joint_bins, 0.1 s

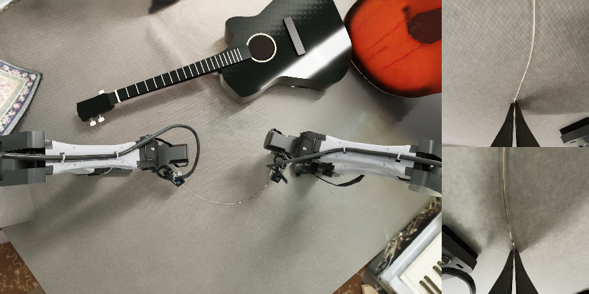R joints 73 71 29 -48 1 -83, 46 -253 13, 0 0 -100, 40 92 0, 1. L joints -85 89 43 -45 0 59, 23 178 13, 0 1 -100, -60 80 1, 1. Camera -3 9 825, 8 -4 -100, 1 -100 4

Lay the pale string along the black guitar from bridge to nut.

127 129 135 121 137 132 0 126 129 134 117 122 118 0
